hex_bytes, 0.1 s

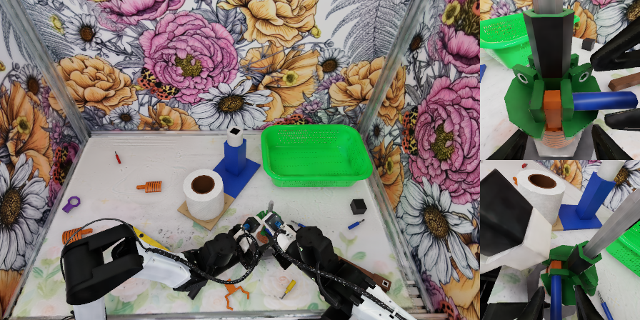R 92 726 363, -48 47 74, 73 -25 64, 32. L 61 787 380, 73 32 61, 64 0 -77, 65. Camera 876, 0 76 65, 100 0 0

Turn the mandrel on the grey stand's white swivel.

7FC7FE7FE7FC8007F9A4A8008097FC80080080049C
